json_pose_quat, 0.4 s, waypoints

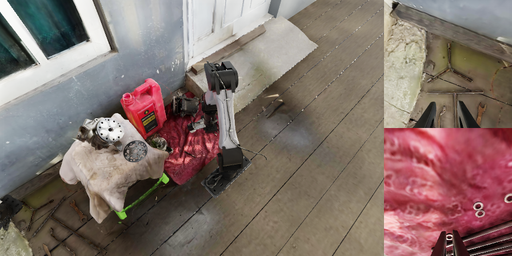R 264 -464 20, 0 0 -100, 87 -50 0, 10. L 448 408 181, 45 17 -88, 35 -94 -1, 29. Camera -120 -17 1014, 39 -34 -85, -66 -75 -1
{"right": {"position": [0.264, -0.464, 0.020], "rotation": [0.000, -0.865, -0.502, 0.002], "gripper": 0.010}, "left": {"position": [0.448, 0.408, 0.181], "rotation": [0.047, -0.954, -0.169, -0.244], "gripper": 0.029}}

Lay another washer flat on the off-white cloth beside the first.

{"right": {"position": [0.258, -0.426, 0.159], "rotation": [-0.003, -0.780, -0.626, -0.001], "gripper": 0.004}, "left": {"gripper": 0.030}}
